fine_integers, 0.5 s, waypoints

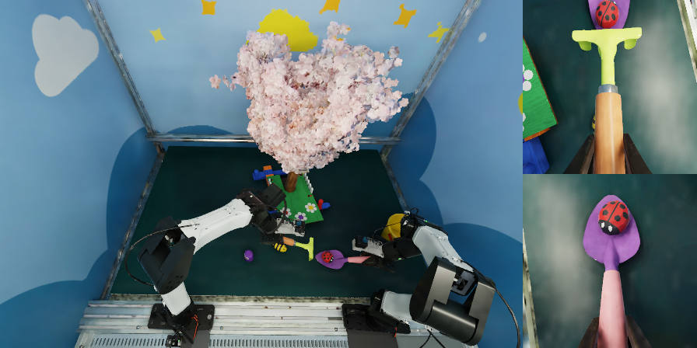R 167 -301 59, 7 48 -87, 98 -20 -3, 22. L 218 -13 108, -7 -49 -87, -99 16 -1, 22. Camera -126 62 870, 64 0 -77, 1 -100 1
16736,-30145,5929,-21404,-17287,-5234,2202,21818,-1280,10752,17560,-20691,4805,2202

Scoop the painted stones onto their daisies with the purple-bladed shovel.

16683,-30236,8653,-20634,-16967,-6160,0,22459,5265,14606,18415,-19682,5426,0
